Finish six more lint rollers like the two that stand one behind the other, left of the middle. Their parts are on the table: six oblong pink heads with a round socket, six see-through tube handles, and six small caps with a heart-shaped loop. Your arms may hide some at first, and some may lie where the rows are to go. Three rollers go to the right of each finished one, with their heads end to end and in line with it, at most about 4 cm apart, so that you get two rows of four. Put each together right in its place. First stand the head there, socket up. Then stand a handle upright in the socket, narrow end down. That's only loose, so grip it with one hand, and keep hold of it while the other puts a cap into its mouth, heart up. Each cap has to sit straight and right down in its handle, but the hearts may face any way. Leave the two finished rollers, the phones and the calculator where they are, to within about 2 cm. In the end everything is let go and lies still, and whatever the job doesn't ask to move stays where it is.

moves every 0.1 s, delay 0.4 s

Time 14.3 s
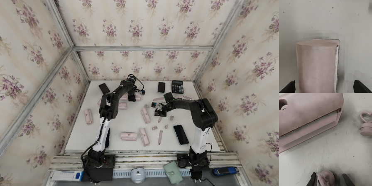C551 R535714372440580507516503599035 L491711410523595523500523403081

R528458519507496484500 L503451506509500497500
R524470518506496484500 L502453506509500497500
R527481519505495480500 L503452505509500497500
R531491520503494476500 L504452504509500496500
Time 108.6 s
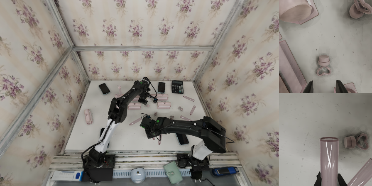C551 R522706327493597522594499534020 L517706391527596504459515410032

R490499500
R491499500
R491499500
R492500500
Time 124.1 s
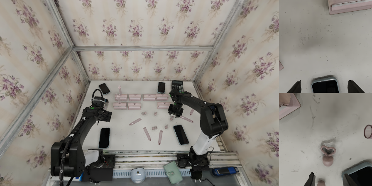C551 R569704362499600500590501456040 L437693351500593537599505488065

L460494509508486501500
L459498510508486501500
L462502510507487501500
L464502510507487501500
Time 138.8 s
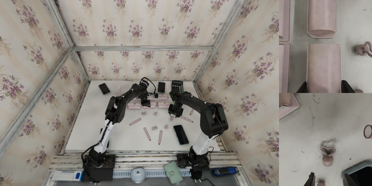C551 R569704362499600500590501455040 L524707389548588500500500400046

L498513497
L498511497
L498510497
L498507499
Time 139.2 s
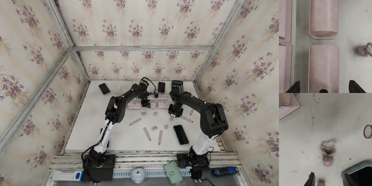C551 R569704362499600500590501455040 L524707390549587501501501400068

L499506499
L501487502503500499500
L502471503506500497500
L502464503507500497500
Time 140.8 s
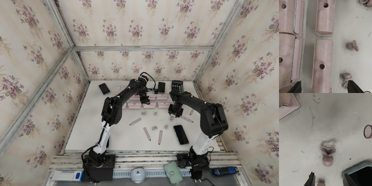C551 R569704362499600500590501455040 L520691387544590506508503400063

L472501466492485516492
L476500471494487514495
L476501470495487514500
L474505469495486515500
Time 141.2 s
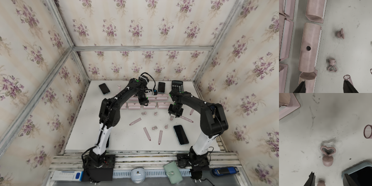C551 R569704362499600500590501455040 L514687378532595504518498402051

L476505471495488514500
L476510472496488515500
L476515474497488515500
L476517473497488514500
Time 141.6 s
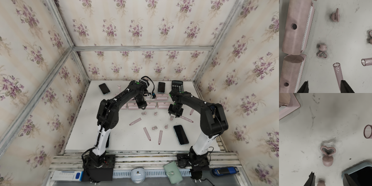C551 R569704362499600500590501455040 L508690370519598500529495405044

L480516479499489512500
L485513485501491510500
L489510489502492508500
L491507490501493507500
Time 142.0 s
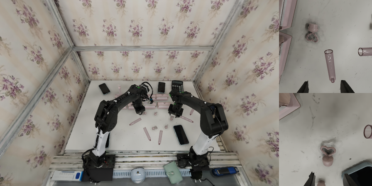C551 R569704362499600500590501455040 L500696361505600495539494408044

L493503493501495505500
L493501494501496504500
L493502494501496504500
L493502493501497504500
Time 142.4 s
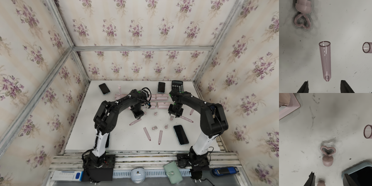C551 R569704362499600500590501455040 L496702356496600493546495411044

L494501493501497504500
L495501493501497504500
L495500493501497504500
L495498494501497504500
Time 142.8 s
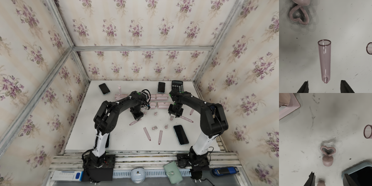C551 R569704362499600500590501455040 L495705355494600493549496413044

L496496496501498503500
L496495497501498503500
L496495496501499503500
L496495496501499503500
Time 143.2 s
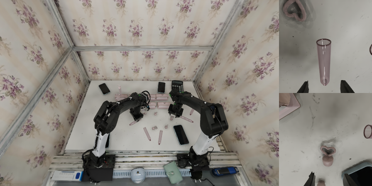C551 R569704362499600500590501455040 L494707354493599492550497413044

L496495495500499503500
L496495496
L496496496
L497497497
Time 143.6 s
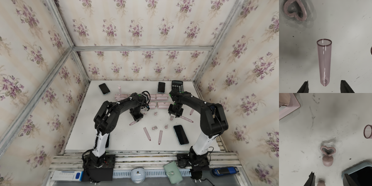C551 R569704362499600500590501455040 L494707354492599493551498414044

L498498498
hold
hold
hold
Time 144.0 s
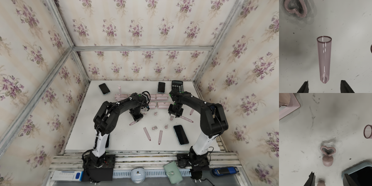C551 R569704362499600500590501455040 L493707353490599493551499414044

L502499501
L502499501
L502499501
L502499501
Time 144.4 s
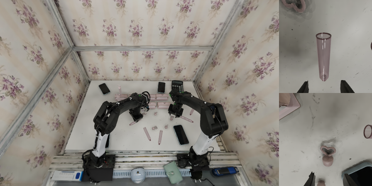C551 R569704362499600500590501455040 L493706352489599493551499414044

L501499502
L501499502
L501499502
R499509499 L499508501
R498518498500499500500 L498517500
R499527498 L496527500500499500500
R499531499 L494534498
R498529502 L495532499
R498526502 L496529500
R498518503500499500496 L497524501499499501495
R498513502 L496521500499499502495
R499510500499499500490 L495519498498499502490
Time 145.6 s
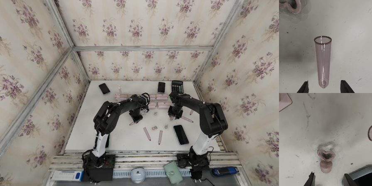C551 R570710360500600500590500455040 L493711352490599493551499414044

R499509498498499500492 L493519497497499503490
R500509497 L492518496497499503491
R500509497 L493518496497499503495
R500508497 L494516496497499503500
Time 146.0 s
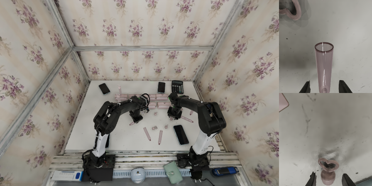C551 R569713361499600501590501455035 L493713353492600496551500414038

R499505497 L496510498498500502500
R499502499 L498504500
hold
R499500500500500500495 L499500500500500500495
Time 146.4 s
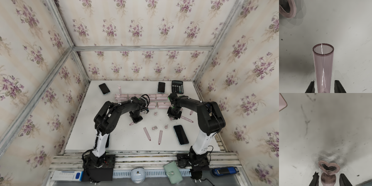C551 R569714361499600500590501456030 L493715352491599494551500414027

R499500500500500500495 L499499500500500500495
R499500500500500500490 L499499499499500500490
R499500500500500500490 L499499500500500500490
R499500500500500500490 L499499500500500500490
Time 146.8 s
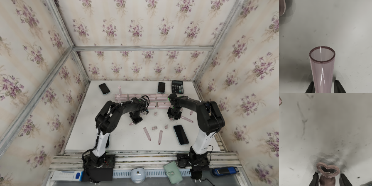C551 R569715361500600500590500456029 L492717352490599493551500414026

R499500500500500500490 L499499500500500500491
R499500500500500500495 L499499500500500500495
R499500500500500500495 L499499500500500500495
R499500500500500500495 L499499500500500500495
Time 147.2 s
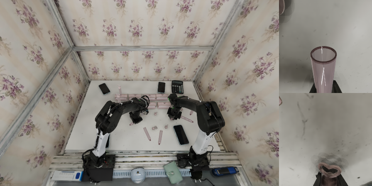C551 R569715361500600500590500456021 L492717352490599493551500414019

R499500500500500500505 L499499500500500500505
hold
hold
R500481500 L499481500
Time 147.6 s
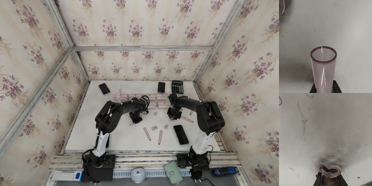C551 R569715361500600500590500456021 L492717352490599493551500414019

R500463499 L499462499
R496452502505498504500 L500450504504497497500
R492447504510495508500 L505441511511495493500
R486453504513491511500 L506444521516492490500
R479463506514488513500 L506451529517490489500
R482476506511489511500 L506465528514491491500
R479483507512488511500 L508469535516491490500
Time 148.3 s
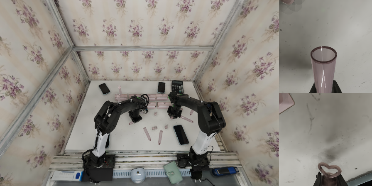C551 R568709362499600501590501457021 L491711352490599493553500415019

R477484509514487511500 L511468540518490489500
R479484509514489510500 L513468538518492489500
R475482513517487512500 L514464545521491487500
R473481516519486513500 L515462548523490485500
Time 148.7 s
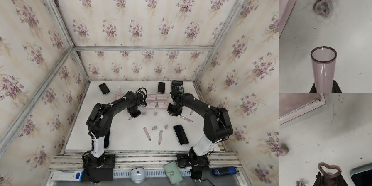C551 R564700362488599510593514466021 L490700357497600504560505420019

R478483514516489511500 L514466541520492487500
R475482516518487512500 L515464546522491486500
R473481518520486513500 L515463549524490485500
R469479518523484514500 L516459556527488483500
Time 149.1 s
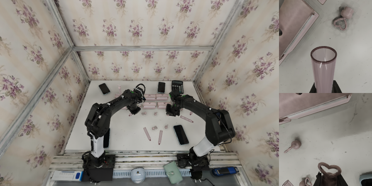C551 R558699363479596516594524478021 L490696365502599514566510426019

R466475519525483516500 L515455560529487482500
R465472521527482516500 L515455560530487481500
R466469522528482516500 L515455560530488481500
R465468522528482516500 L515457560530488481500
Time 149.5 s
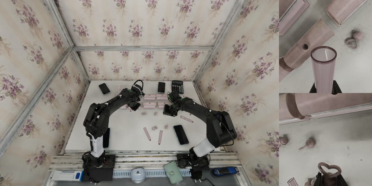C551 R551699364468592523594534492021 L491693375508596528574514434019

R465467522529482516500 L514458560530488481500
R465466521530482516500 L514464559529488481500
R466467521530482516500 L513471558528488482500
R466468520530481515500 L511483552526489483500
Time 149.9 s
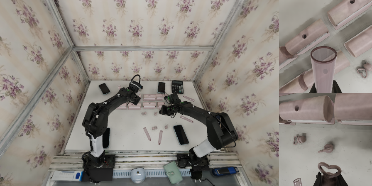C551 R543698366454583531589544513021 L493687389514586548583516446019

R466469520530481515500 L508491545524490484500
R466474518530482514500 L505494536522491486500
R467476516530482514500 L504492531521492487500
R467475516531482513500 L504490526518495489500
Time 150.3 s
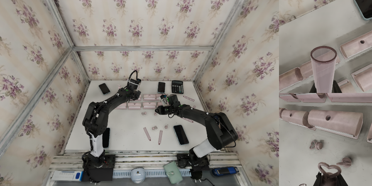C551 R534695369440571537580549535021 L494682403518572567590515460019

R467474517532482514500 L503490522515497491500
R468474516533483514500 L503490520513498492500
R470475514532483514500 L504491517511499493500
R478474511527487511500 L506490515510500494500
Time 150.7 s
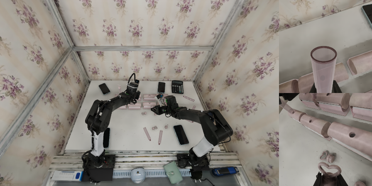C551 R526695372427557538567548556021 L493688409517563576594512469019

R480473510526489511500 L508487513509501494500
R482472510525490510500 L509485512509501495500
R483475509523490510500 L509484510509501495500
R487476508519493508500 L510485510508501495500
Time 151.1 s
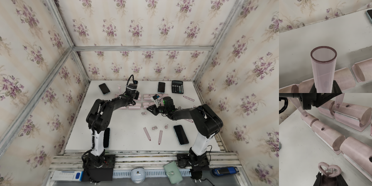C551 R517697375418543536554541574021 L491691412517559579595511471019

R488474509518494508500 L509486509508501495500
R488472510518494508500 L509487509507501496500
R487475510518494508500 L508488507506501496500
R490477509516495507500 L506490505504501497500
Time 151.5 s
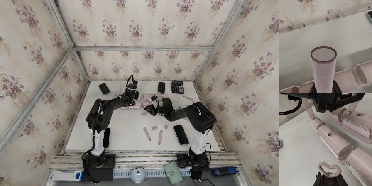C551 R513697375413535534546533582021 L491691413517558580595510472019

R490476509516495507500 L505492503503501498500
R490476509516495507500 L503494502
R492475509515496507500 L502496501
R494476508513497506500 L500498501
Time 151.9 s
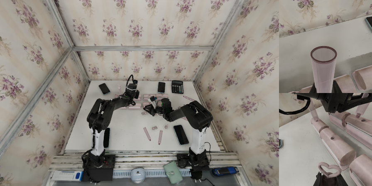C551 R511697376410530533541529586021 L492689414519554582596509472019

R496475507511498505500
R496476507511498505500
R496477507510498505500
R496477507510498505500
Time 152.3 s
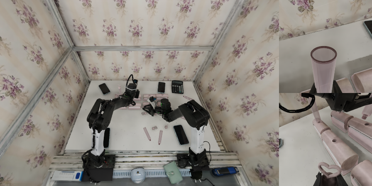C551 R509698376409527531538525589021 L493688415520552583596508472019

R497480506508499504500
R499485504506499503500
R501491503503500501500
R501494502
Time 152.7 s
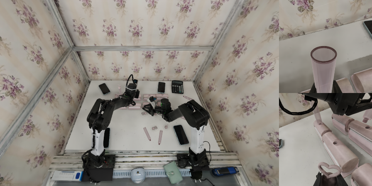C551 R509696377408525531537523590021 L493688415520552583596508472019

R501496502
R501496502
R501497501
R501497501
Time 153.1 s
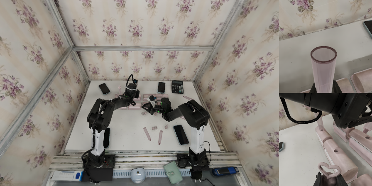C551 R508693377407520531535519592021 L493688415520552583596508472019

R501497501
R501497501
R500498500
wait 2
R501503501
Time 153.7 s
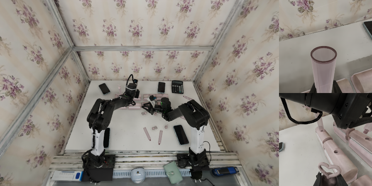C551 R508692378407520531535518592021 L493688415520552583596508472019

R501502501
R501502501
hold
hold
hold
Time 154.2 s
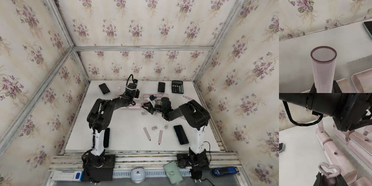C551 R508691378407520531535518592021 L493688415520552583596508472019

hold
L500503500
L500506501500499499500
L500509501
L501512502
L500512502
L500512502
L499510501
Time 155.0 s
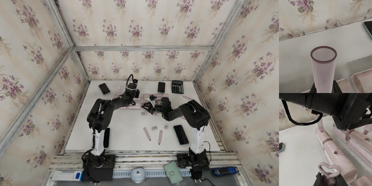C551 R508692378407520531535518592021 L493688415520552583596508472019

L499510500
L499510499
L499511498
L498511498
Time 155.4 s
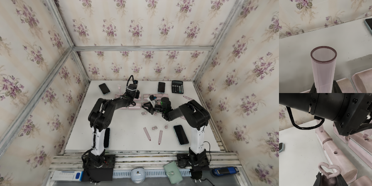C551 R508692378407520531535518592021 L493691416520552583596508472019

L497511497
L497511498
L498510498501499499500
L498510499
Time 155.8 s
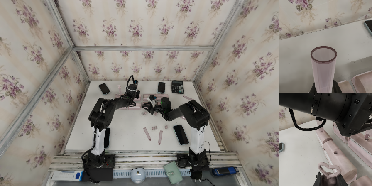C551 R508692378407520531535518592021 L493691416520551584596508472019

L499507500502500499500
R499491503 L499503501
R498482506500499501500 L500503501502500499500
R496471509499498501500 L500503500
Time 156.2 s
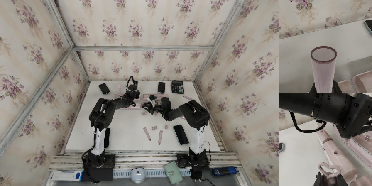C551 R508692378407520531535518592021 L493692416520551584596507472019

R495462510499497501500 L500503500
R495461509497496501500 L499503498503500498500
R496465508496495500500 L499503497505500497500
R495470507494494500500 L498503495509500495500
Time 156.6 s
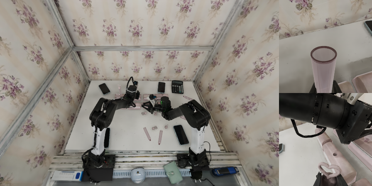C551 R507690379407520531535518592021 L493693417521549585596507473019

R495472507493493499500 L497502494512500494500
R493471508492492499500 L496502492514500493500
R493469510492492500500 L496502492515500493500
R492472512493492500500 L496502493515500493500
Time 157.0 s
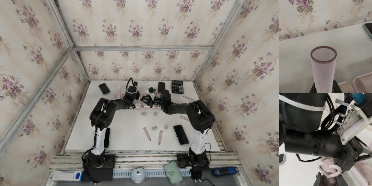C551 R504675385406517530533516593021 L493693416522545587596506473019

R491480513491491500500 L496502493515500493500
R491492515490491499500 L497501494513500494500
R491504517488491498500 L497501495511500495500
R491512518486491497500 L498501496506500497500
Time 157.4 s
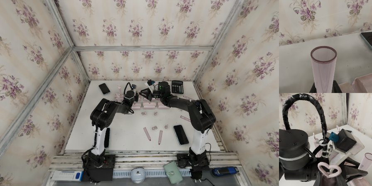C551 R501662390405517525528518594021 L492693414525530592596503473019

R491511519487491498500 L498501497503500498500
R489510520488491499500 L499502498
R487512520488490499500
R483522518488489499500
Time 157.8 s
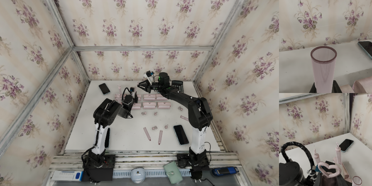C551 R498651397403514519522519596021 L492693413526515595596500473019

R481531515487488498500
R485543510487489498500
R488548506487490498500
R494540500489492498500
